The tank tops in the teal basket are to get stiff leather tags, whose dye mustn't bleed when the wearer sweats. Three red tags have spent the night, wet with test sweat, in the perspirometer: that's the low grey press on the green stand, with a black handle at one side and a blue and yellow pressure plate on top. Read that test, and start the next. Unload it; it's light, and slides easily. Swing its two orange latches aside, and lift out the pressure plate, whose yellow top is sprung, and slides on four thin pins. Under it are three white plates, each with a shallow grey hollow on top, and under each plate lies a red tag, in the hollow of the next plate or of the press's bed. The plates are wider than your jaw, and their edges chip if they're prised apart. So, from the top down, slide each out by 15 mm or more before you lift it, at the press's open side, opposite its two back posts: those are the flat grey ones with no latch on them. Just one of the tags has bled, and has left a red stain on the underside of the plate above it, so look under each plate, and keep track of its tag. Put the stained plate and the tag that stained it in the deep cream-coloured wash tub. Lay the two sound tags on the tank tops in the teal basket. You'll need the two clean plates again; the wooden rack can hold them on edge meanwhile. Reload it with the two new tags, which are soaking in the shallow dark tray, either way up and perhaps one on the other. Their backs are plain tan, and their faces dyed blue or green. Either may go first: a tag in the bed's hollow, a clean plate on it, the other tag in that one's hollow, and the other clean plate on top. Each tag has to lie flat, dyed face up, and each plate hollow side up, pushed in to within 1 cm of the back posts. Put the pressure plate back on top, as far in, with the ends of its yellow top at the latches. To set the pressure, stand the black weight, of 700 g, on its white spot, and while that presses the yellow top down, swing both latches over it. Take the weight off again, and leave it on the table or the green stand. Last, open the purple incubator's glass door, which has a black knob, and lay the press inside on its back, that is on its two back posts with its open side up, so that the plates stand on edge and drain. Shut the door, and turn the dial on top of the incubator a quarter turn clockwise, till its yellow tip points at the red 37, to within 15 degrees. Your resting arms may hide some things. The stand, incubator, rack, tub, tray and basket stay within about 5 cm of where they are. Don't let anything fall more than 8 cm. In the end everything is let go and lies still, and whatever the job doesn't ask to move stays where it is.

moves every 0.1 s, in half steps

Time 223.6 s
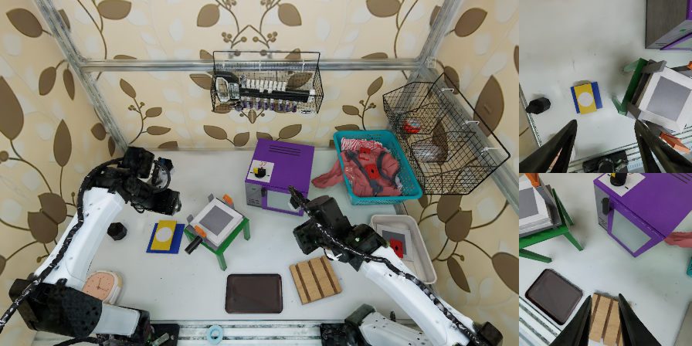C551 R525681341466578553584500554032 L427675358513593534597494478077

L419596523516472504509
L437606513515478508505
L444606508512480511500
L452590508510482509500
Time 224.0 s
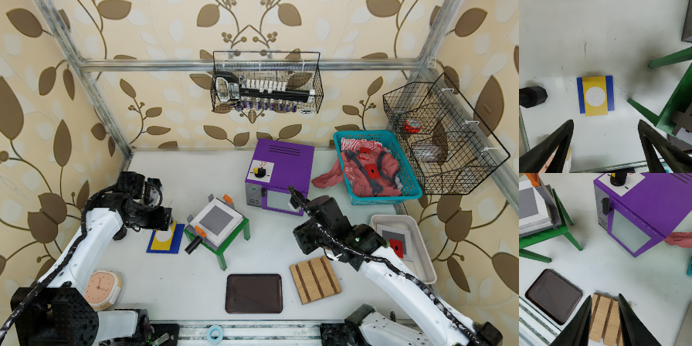C551 R525681341466578553584500554032 L417694355508594534599496489084

L458576505507484510500
L469552504506488508500
L479536500505492507500
L486518503504494504500
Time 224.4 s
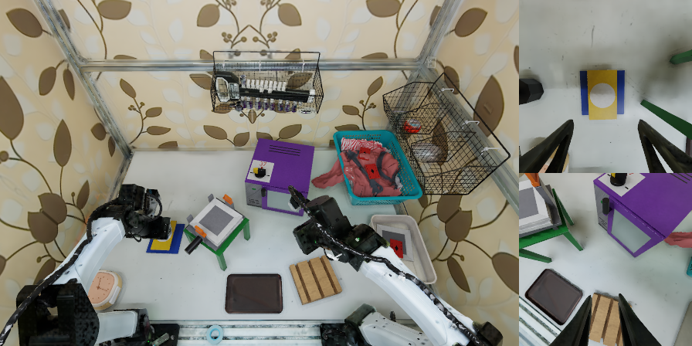C551 R525681341466578553584500554032 L413703353504594534600498494084

L490510505504494504500
L490504507503496503500
L495506506
L494506503
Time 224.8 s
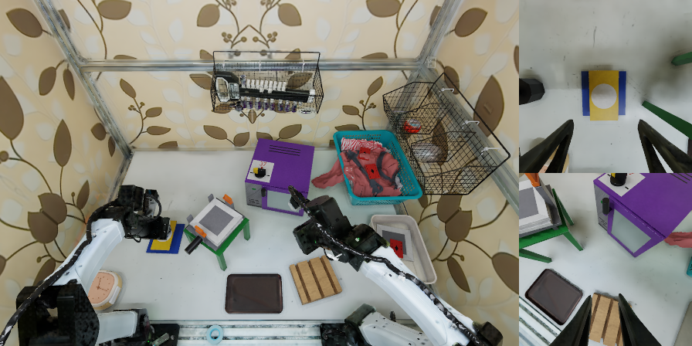C551 R525681341466578553584500554032 L412703353503594535600498495084

L494506503
L494506503
L496506502
L499504501
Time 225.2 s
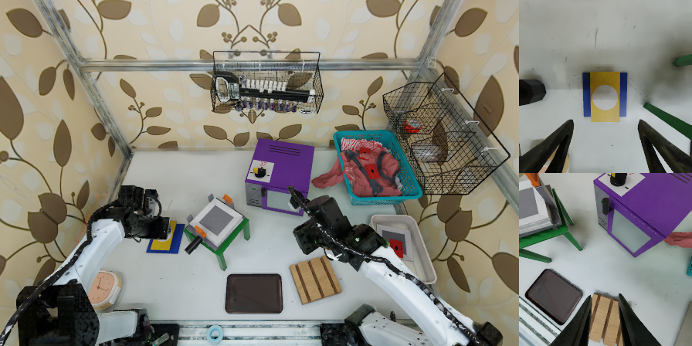C551 R525681341466578553584500554032 L412703354502593536600499495084

L500504500
L499504499
hold
hold
L499510513504500501500
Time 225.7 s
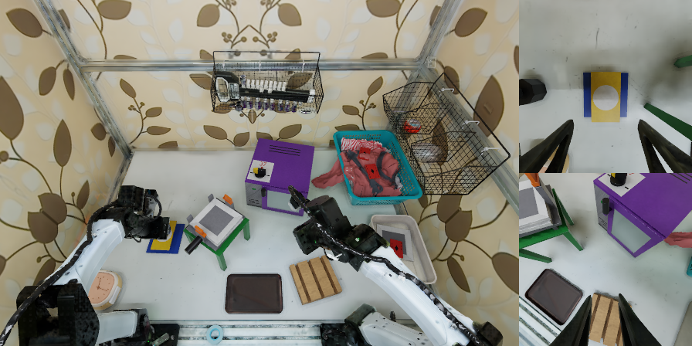C551 R525681341466578553584500554032 L412704354502593536600499496084

L500518527509500502500
L501546544511502502500
L501568558513502504500
L501574544510502504500
